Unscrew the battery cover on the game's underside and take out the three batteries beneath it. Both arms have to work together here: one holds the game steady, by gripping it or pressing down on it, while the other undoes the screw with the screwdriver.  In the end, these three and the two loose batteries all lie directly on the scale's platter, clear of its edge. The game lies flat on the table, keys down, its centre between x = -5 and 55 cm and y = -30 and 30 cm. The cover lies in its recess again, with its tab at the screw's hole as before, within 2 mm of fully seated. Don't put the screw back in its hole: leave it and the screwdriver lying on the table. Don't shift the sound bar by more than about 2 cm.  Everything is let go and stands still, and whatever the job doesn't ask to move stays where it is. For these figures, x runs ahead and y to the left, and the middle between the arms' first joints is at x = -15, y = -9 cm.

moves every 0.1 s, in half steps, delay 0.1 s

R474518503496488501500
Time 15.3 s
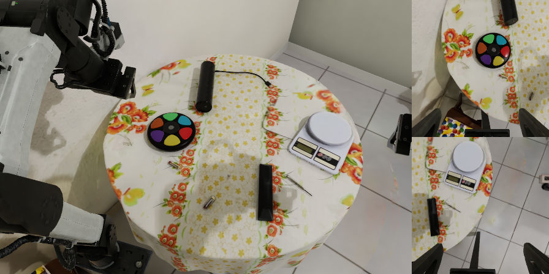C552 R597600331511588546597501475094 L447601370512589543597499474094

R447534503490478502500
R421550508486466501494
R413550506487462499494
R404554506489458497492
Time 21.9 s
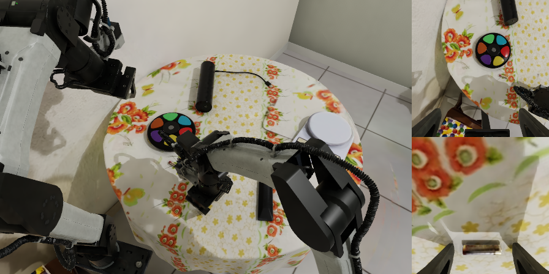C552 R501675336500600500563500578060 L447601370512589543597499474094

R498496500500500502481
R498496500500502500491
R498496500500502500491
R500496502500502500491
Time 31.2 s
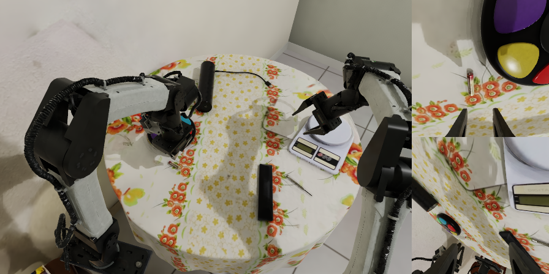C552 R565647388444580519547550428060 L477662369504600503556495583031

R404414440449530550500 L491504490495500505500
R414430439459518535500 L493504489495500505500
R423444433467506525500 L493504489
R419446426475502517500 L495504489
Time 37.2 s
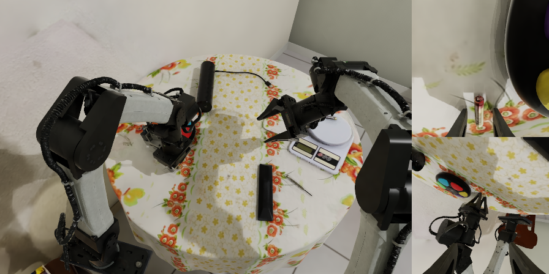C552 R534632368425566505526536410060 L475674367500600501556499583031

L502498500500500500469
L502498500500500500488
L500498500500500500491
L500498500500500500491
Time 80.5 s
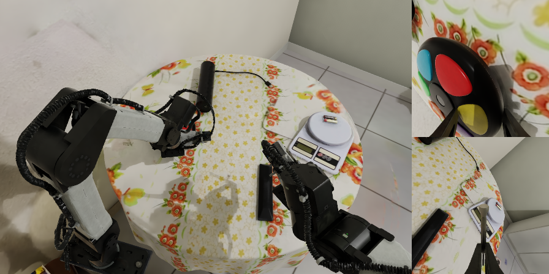C552 R551629341516539590572433516005 L472670387492584554512554417053

L499500496498500500485
L500500498498500500485
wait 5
L500474498
L500450498
L501430496501500498490
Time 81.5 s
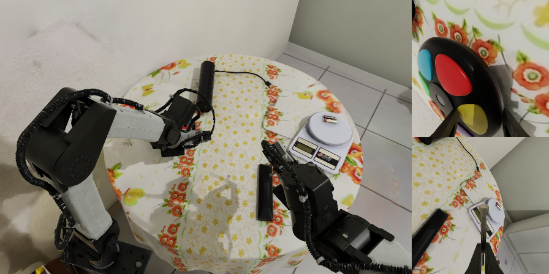C552 R551629341516539590572433516005 L472668387491585553512553416051

L501418496502500493487
L504426491502496485491
L509438487500492477500
L514444488502488467500
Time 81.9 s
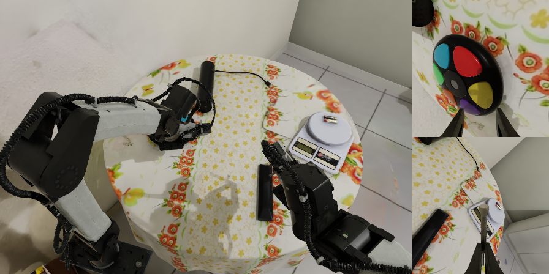C552 R551629341516539590572433516005 L472659385494585552515552416038

L518448489502486460500
L518448491503484456500
L522448490502482452500
L524450490501482448500
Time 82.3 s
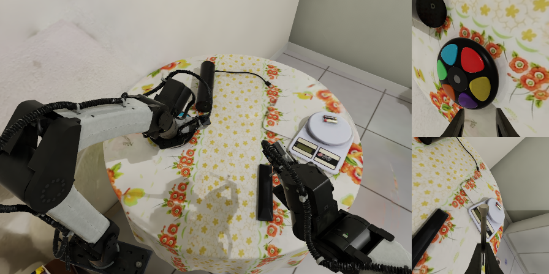C552 R551629341516539590572433516005 L474655383503586550528547416038

L526452487499480447500
L534452481494478437500
L545454474488478429500
L557452465478478415500
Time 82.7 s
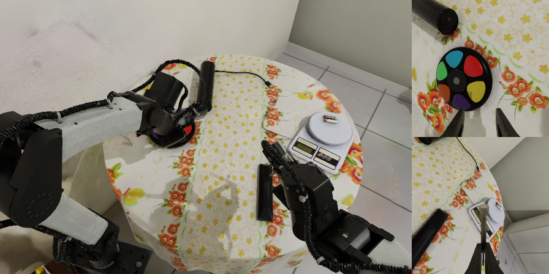C552 R551629341516539590572433516005 L478648380522584549550534420038

L565450457472478406500
L561448456469480409500
L558444461470482413500
L552438468473486418500
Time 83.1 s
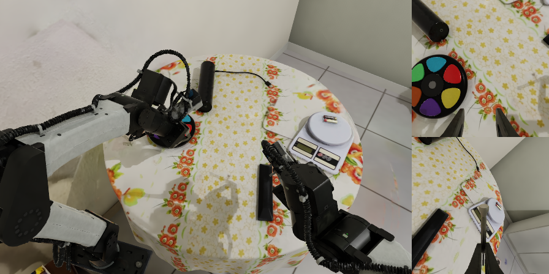C552 R551629341516539590572433516005 L485643374548578540567497426038

L548438471474488422500
L545436472473492424500
L543434473473494426500
L540436471472498429500
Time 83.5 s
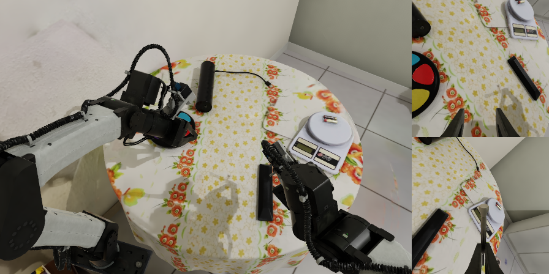C552 R551629341516539590572433516005 L489638369566568532568465435038

L540438469470502431500
L537438468469506434500
L535438466467508436500
L534442464466512440500
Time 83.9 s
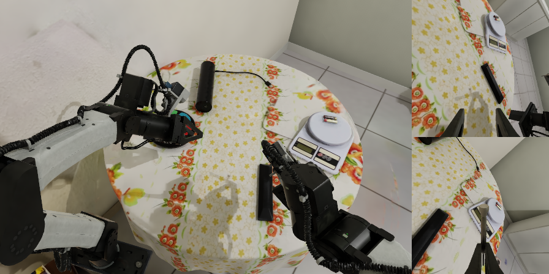C552 R551629341516539590572433516005 L494633364584550521554431452038

L532444463465516443500
L529450462463518445500
L528460462461522450500
L526472463458526457500
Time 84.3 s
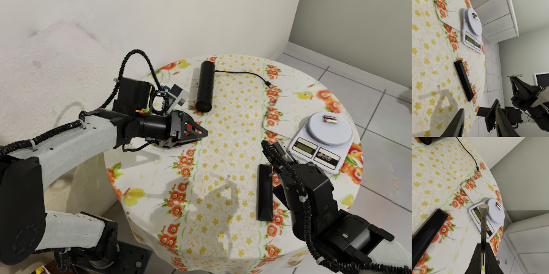C552 R551629341516539590572433516005 L498629360593535509536413467038

L524476463457528461500
L524480471465526468500
L525484477472522472500
L526492481482516480500
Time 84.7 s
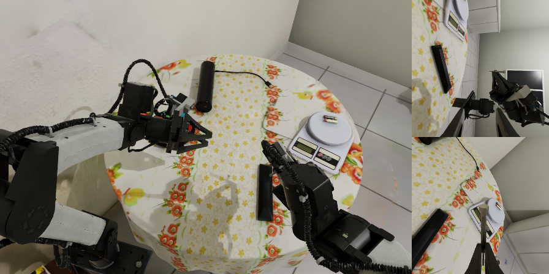C552 R551629341516539590572433516005 L501628357598521495520403490038

L528498479492514485500
L526498473501512487500
L524498471506508490500
L523500467510506491500
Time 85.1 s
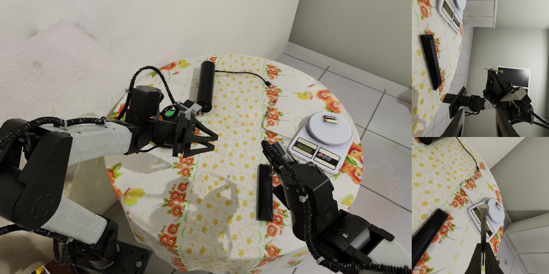C552 R551629341516539590572433516005 L505630354598515489516401501038

L521500470512504491500
L520498474516502492500
L519498479518500491500
L518494481522502490500
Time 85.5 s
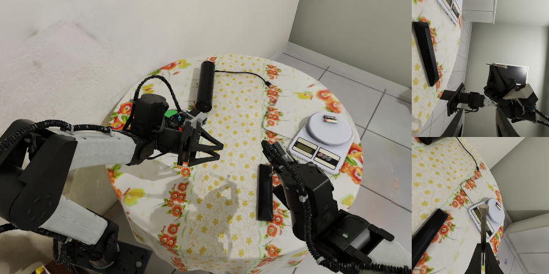C552 R551629341516539590572433516005 L509632350598514486515401502038

L518494483526502487500
L515502484528502487500
L514512482528504487500
L507532486518502491500
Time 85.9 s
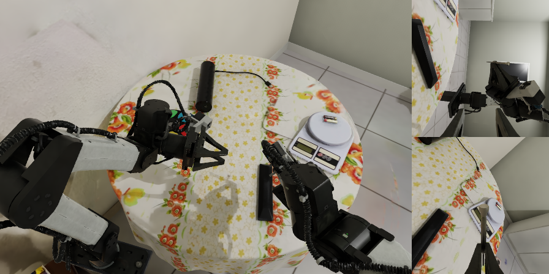C552 R551629341516539590572433516005 L511634347598513485512401497038

L504546491513502495500
L498552492504500499500
L497548488500500502500
L498524490
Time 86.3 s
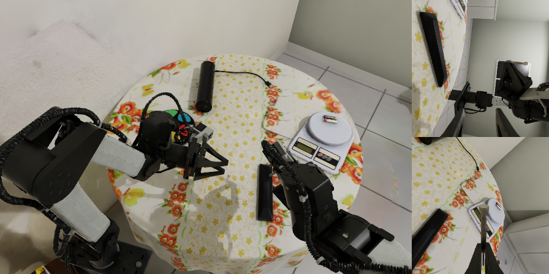C552 R551629341516539590572433516005 L511644346597515483515401502038

L500506492511500495500
L500496494513500495500
L500494494513500495500
L500496494513502495500
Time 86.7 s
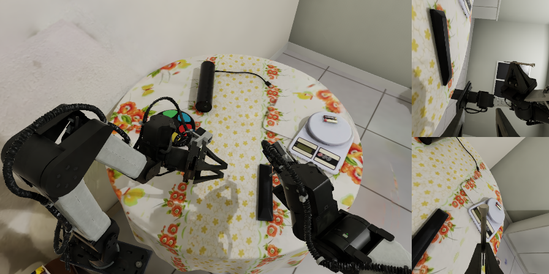C552 R551629341516539590572433516005 L511645346597515484516401503038

L500496494513502495500
L500494494513502495500
L501494496511500495500
L500496500509500496500
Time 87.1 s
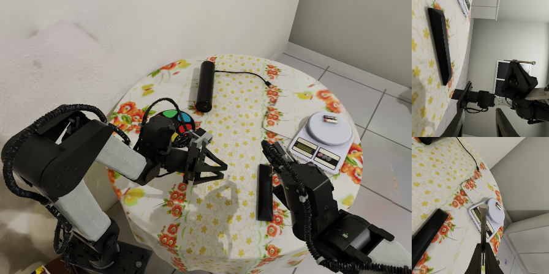C552 R551629341516539590572433516005 L511645345598514483515401501038

L500496502505500497500
hold
hold
hold
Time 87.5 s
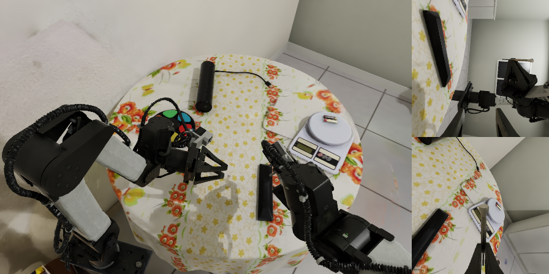C552 R551629341516539590572433516005 L511645345598513484513401498038

hold
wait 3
R502500491508500515496 L488492511499492504500
R506500482516500531496 L480484519498484509500
R511502468523500542496 L470478528497478513504
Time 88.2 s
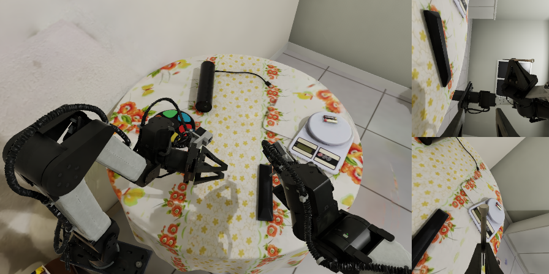C552 R551629340515539591574434516005 L511645345598514484514401498038

R513508462524498546496 L464474536498472515500
R506508474517498533496 L457480544493468520507
R499508488509498520496 L455482549490464525500
R496508499503500512496 L443484560489456532508
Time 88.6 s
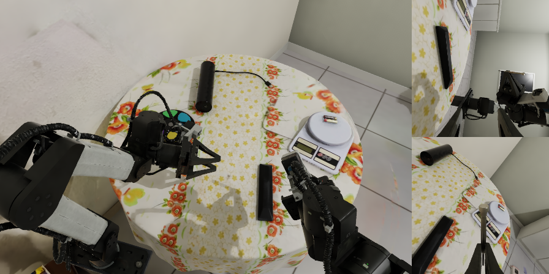C552 R553627335508530595585448509005 L504640350598521499521402501045

R498512499502500508496 L432488567487450538505
R498516499 L417500573483446546509
R500514498 L408510577478442553507
R500514498 L400524577475444558511
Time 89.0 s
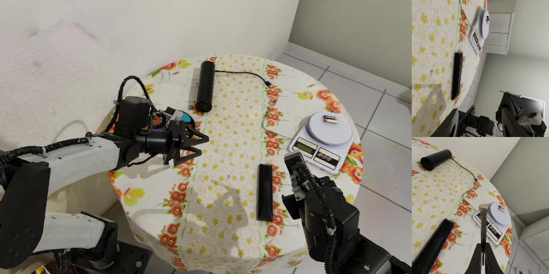C552 R553627335508529595586450508005 L496637361592535520534406509054

R500508500 L394532572472444561507
L388544572469448564509
L386558572463452567506
L392560577473466563500
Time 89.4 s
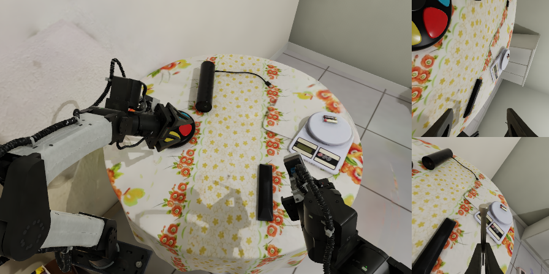C552 R552629335507529595586451509005 L482640375571560537552420530066

L398554579485480555500
L404554570491488539500
L410556560494490526500
L417562540487488516500
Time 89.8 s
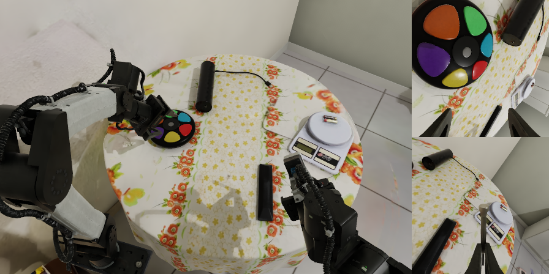C552 R552629335507529595587451509005 L467651389548579538565439545068

L426564527482486509500
L452536521489490505500
L473508515497496505500
L489488513
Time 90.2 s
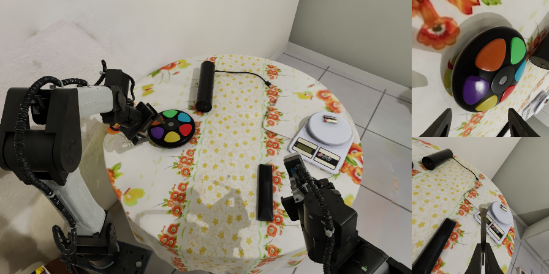C552 R552629335507529595587451509005 L458661391544584533564445554068

L493482512
L492484510
L492484510
L494488508
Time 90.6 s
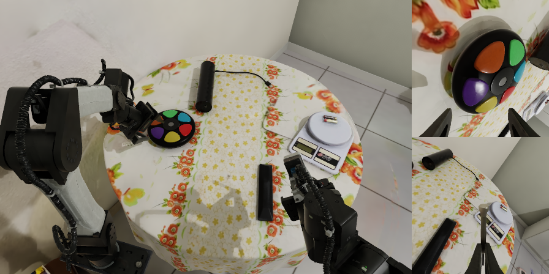C552 R552629335507529595587451509005 L458660392543583534565445552068

L494494501
L495500495
L496502493
L499500494
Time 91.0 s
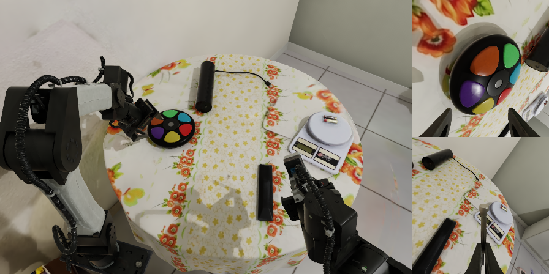C552 R552629335507529595587451509005 L457659393542584535565445552068

hold
hold
hold
hold
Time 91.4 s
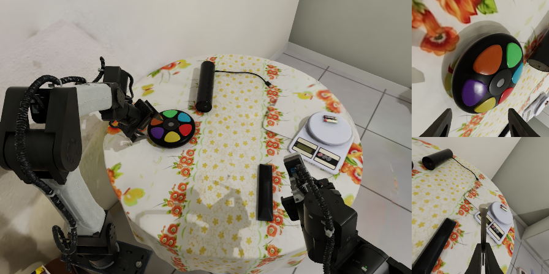C552 R552629335507529595587451509005 L457660392542584534565446553068

hold
L500516502
L500532502
L500532502
L500546500
L500554498
L500558498
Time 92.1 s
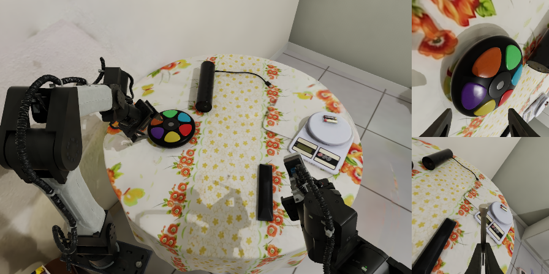C552 R552629335507529595587451509005 L457661393542583535565445552068

L500548498
L502540501
L504536501
L506540500
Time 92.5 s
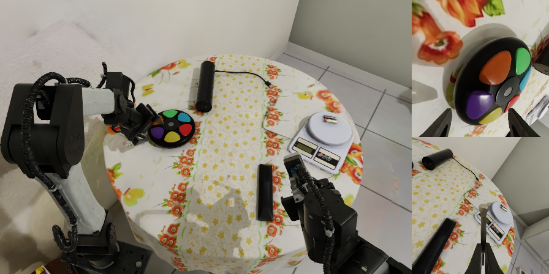C552 R552629335507529595587451509005 L457665394542583535565445552068

L511538501
L515534502497500497500
L515528502
L513524501
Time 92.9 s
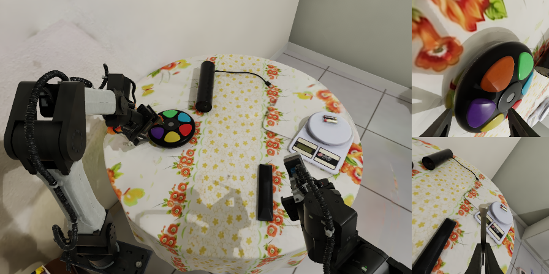C552 R552629335507529595587451509005 L457667395542583536565445552068

L512522499
L514520497
L514520497
L513522495
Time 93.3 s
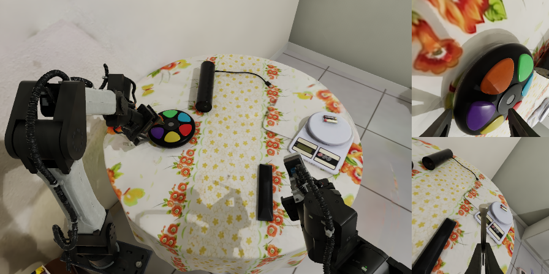C552 R552629335507529595587451509005 L457667395542583536565444552068

L511520493
L508514492
L505508495
L505504497
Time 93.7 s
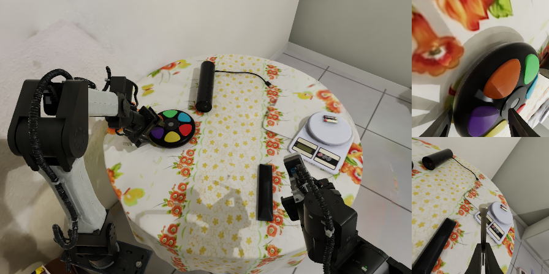C552 R552629335507529595587451509005 L458669395543583536565444552068

L505504495
L503504495
L502504493
L502504493
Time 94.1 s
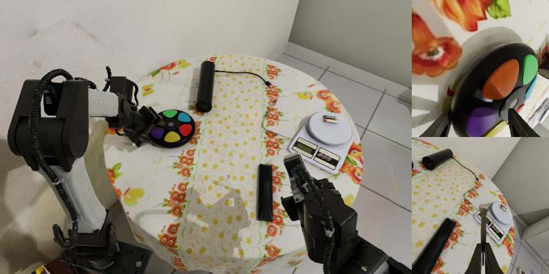C552 R552629335507529595587451509005 L458669395543583536564444552068

L502504493498500500492
L502504493496500501492
L501502496498500500495
hold
hold
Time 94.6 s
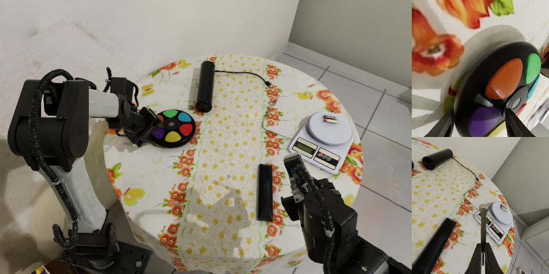C552 R552629335507529595587451509005 L459670395543583536564444552061

hold
L500502500498500500493
L500502500498500500493
L500502500498500500479
L498500500500500500482
L499498502500500500484
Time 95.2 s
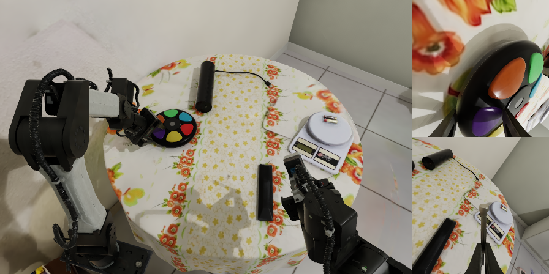C552 R552629335507529595587451509005 L459670395543583535564444553054

L496500501500500502484
L496500501500500502484
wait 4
L498490500
L498482500
L497474503
L497464503
L497456503
L497450505
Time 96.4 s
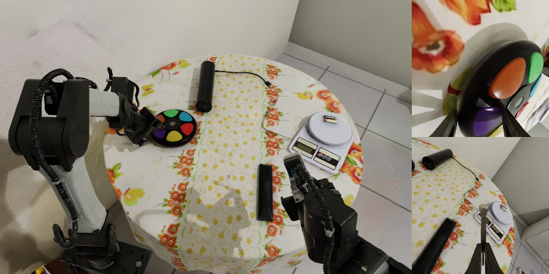C552 R552629335507529595587451509005 L459670394543584534564445554053

L497452505
L498456509508500500490
L499458513510500499490
L500458515510500499490
